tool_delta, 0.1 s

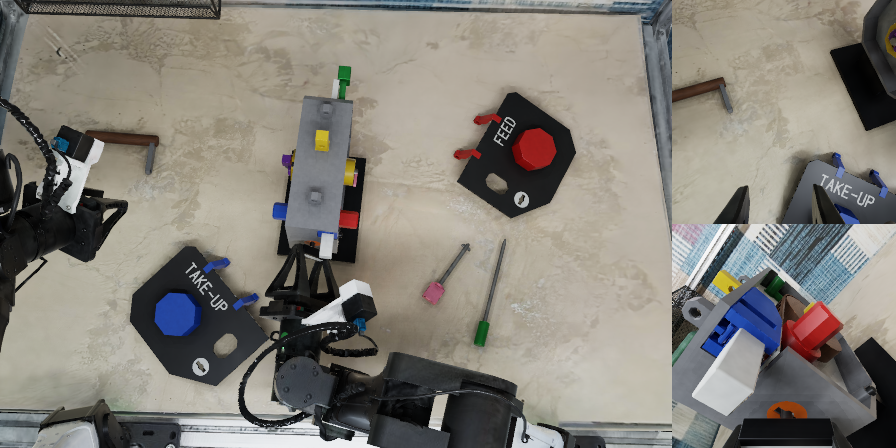R -29 860 222, 10 -1 99, 67 74 -6, 45. L -289 790 277, 37 75 55, 89 -12 -43, 33. Camera 1002, 1 95 30, 100 -1 0

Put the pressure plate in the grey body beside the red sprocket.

R500500500500500505455 L500500500500500500499
